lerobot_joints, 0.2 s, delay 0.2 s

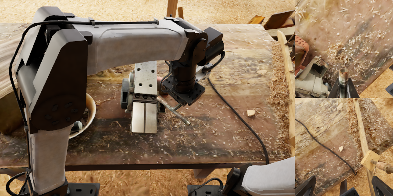R joints -33 78 98 -83 0 0, 240 -387 307, 38 -24 -89, -55 -84 0, 95. L joints -53 114 97 -62 0 -6, 256 -115 119, 13 -17 -98, -74 -67 2, 14. Camera -77 1 542, 63 -1 -77, 1 -100 2
{"right_j1.pos": -33.0, "right_j2.pos": 78.3, "right_j3.pos": 98.4, "right_j4.pos": -83.4, "right_j5.pos": 0.1, "right_j6.pos": 0.0, "right_grip.pos": 100, "left_j1.pos": -53.2, "left_j2.pos": 113.5, "left_j3.pos": 97.4, "left_j4.pos": -61.7, "left_j5.pos": 0.1, "left_j6.pos": -5.8, "left_grip.pos": 14}

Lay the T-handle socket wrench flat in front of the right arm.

{"right_j1.pos": -33.0, "right_j2.pos": 78.3, "right_j3.pos": 98.4, "right_j4.pos": -83.4, "right_j5.pos": 0.1, "right_j6.pos": 0.0, "right_grip.pos": 100, "left_j1.pos": -57.8, "left_j2.pos": 122.4, "left_j3.pos": 106.5, "left_j4.pos": -58.0, "left_j5.pos": -2.5, "left_j6.pos": -9.6, "left_grip.pos": 8}
